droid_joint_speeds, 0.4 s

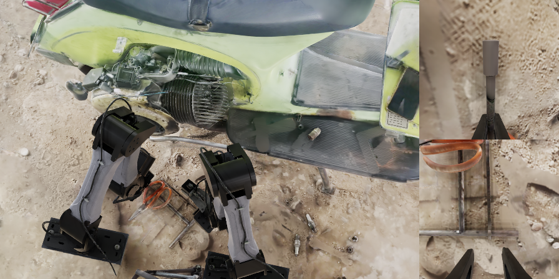R joints 29 124 14 39 -14 -28, 169 -63 66, 16 38 -91, 86 -50 -5, 34. L joints -21 138 23 44 -6 -81, 235 147 21, 33 0 -94, 82 -49 29, 9. Camera -155 -150 1559, 34 7 -94, 21 -98 0

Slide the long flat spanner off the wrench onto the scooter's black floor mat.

[0.12, 0.15, 0.06, 0.15, 0.04, 0.04, 0.63, 0.00, 0.00, 0.00, 0.00, 0.00, 0.00, 1.00]
